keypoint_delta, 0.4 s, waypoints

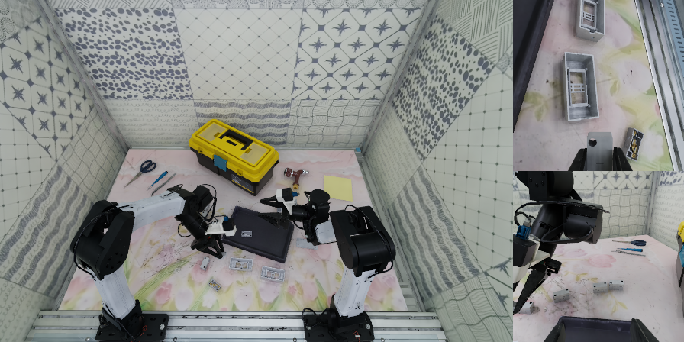R 24 729 433, -99 1 15, 16 2 99, 48. L -121 806 312, 58 68 -45, -16 -45 -88, 20. Camera 886, 0 77 63, 100 0 0

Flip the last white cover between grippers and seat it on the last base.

R500499501501501503499500494 L512488463433547514440530493
